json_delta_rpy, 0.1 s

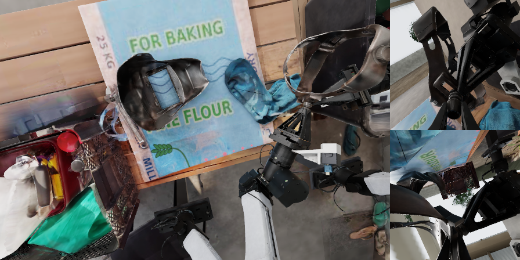R 343 -109 191, -14 95 -28, -94 -4 34, 10. L 317 -73 189, 83 -56 6, -47 -74 -48, 19. Camera 432 235 623, -19 -6 -98, -23 -97 10

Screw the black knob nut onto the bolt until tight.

{"right": {"grip": 0.00}, "left": {"grip": 0.07}}
